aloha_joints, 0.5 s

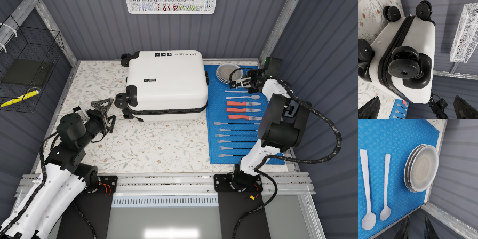R joints -16 97 67 -14 -20 -111, 457 -383 142, 74 13 -66, 64 15 75, 19. L joints -16 24 18 -8 9 -87, 244 208 205, 88 -41 -23, 20 -11 97, 93. Camera -179 -47 827, 52 -1 -86, -1 -100 1
[-0.271, 0.415, 0.313, -0.134, 0.159, -1.517, 1.00, -0.286, 1.701, 1.165, -0.248, -0.345, -1.934, 0.20]

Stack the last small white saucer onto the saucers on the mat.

[-0.271, 0.415, 0.313, -0.134, 0.159, -1.517, 1.00, -0.287, 1.697, 1.172, -0.248, -0.346, -1.934, 0.20]
